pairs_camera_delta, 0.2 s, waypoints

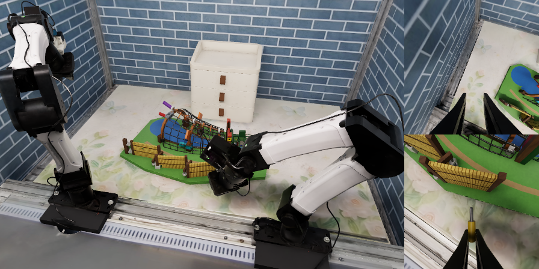R 54 157 847, -22 41 89, 92 -22 33, 12. L -444 -187 911, -8 30 95, 99 -9 11, 31. Camera 704, 0 -79 -62

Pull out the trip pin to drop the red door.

R: position x=+2 y=+19 z=+11 rotation rx=-0.1 ry=-0.1 rz=-0.7 grip=-12 | L: position x=+0 y=+0 z=+0
